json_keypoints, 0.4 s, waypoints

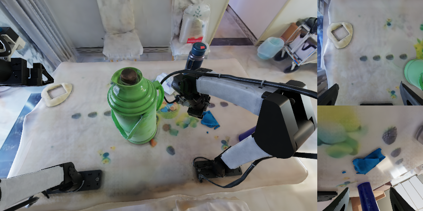R 245 -265 97, 6 -52 -85, 82 -45 34, 59. L 270 339 313, 48 -1 -88, -1 -100 1, 92. Camera -26 -9 621, 51 -8 -86, -8 -100 4
{"right": {"points": [238.3, -202.2, 199.2, 212.6, -247.2, 84.0, 277.7, -283.1, 110.6]}, "left": {"points": [212.6, 341.1, 418.5, 269.7, 283.4, 314.0, 270.5, 395.2, 312.5]}}

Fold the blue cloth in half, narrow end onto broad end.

{"right": {"points": [235.3, -222.6, 264.7, 208.8, -239.4, 142.2, 275.3, -280.0, 159.3]}, "left": {"points": [212.6, 341.1, 418.6, 269.8, 283.4, 314.1, 270.5, 395.2, 312.6]}}
